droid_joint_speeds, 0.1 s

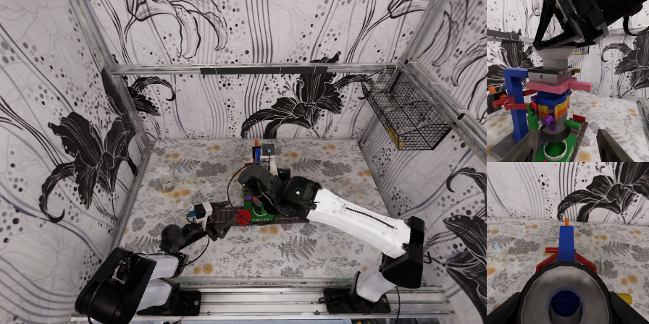R joints 62 94 96 -50 48 40, 304 -8 321, 87 3 -50, 4 -100 1, 84. L joints -19 74 4 85 41 -12, 222 104 227, 45 -87 17, -89 -46 0, 59. Camera -129 58 897, 64 0 -77, -1 -100 -1

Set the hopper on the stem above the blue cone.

[-0.09, -0.01, -0.06, 0.18, -0.10, -0.08, 0.52, 0.00, 0.00, 0.00, 0.00, 0.00, 0.00, 0.34]
